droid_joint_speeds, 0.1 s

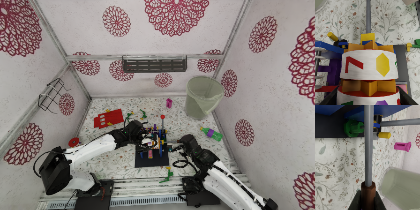R joints 34 38 29 -39 14 -66, 212 -213 147, 70 16 -70, 70 1 71, 17. L joints -48 85 57 -25 20 38, 209 -16 148, 13 -65 -75, -99 -1 -17, 72. Camera -116 -46 884, 65 -3 -76, -4 -100 0

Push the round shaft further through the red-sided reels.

[0.00, 0.00, 0.00, 0.00, 0.00, 0.00, 0.83, -0.01, -0.01, 0.01, 0.00, -0.01, -0.01, 0.27]
